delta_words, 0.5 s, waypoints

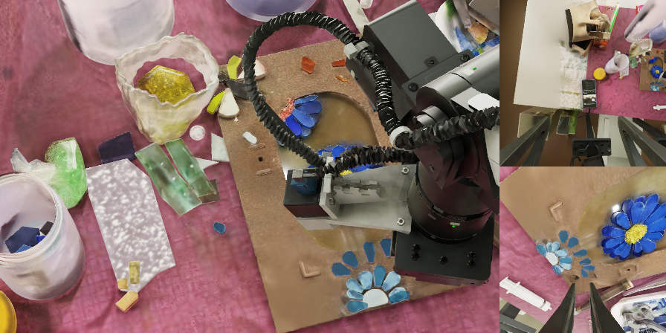R 141 741 239, 2 100 -2, 15 1 99, 19. L -258 466 42, -16 88 44, 94 0 35, 94. Camera 772, 0 92 38, 100 0 0

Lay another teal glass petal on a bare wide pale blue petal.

R left 3 down 15 away 5 tipaway 1 ccw 7 open 1 L right 0
